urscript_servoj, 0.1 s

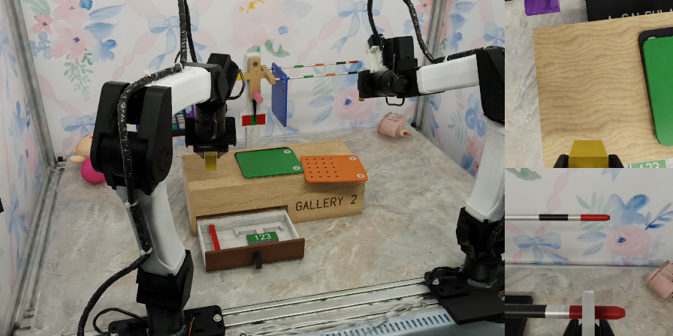R joints 9 90 65 5 7 3, 492 -252 259, 94 2 -34, 2 -100 0, 14. L joints -29 77 69 -52 -13 -19, 308 177 199, 52 -4 -85, -12 -99 -2, 24. Camera -658 297 701, 85 -19 -49, -21 -98 0
servoj([0.1614, 1.5684, 1.1362, 0.0890, 0.1273, 0.0454]) # right
rq_move(215) # right
servoj([-0.5053, 1.3492, 1.2075, -0.9099, -0.2248, -0.3282]) # left
rq_move(189) # left

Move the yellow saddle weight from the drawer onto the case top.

servoj([0.1521, 1.5705, 1.1409, 0.0781, 0.1406, 0.0468]) # right
rq_move(255) # right
servoj([-0.4724, 1.3979, 1.1927, -0.7990, -0.1815, -0.2841]) # left
rq_move(255) # left
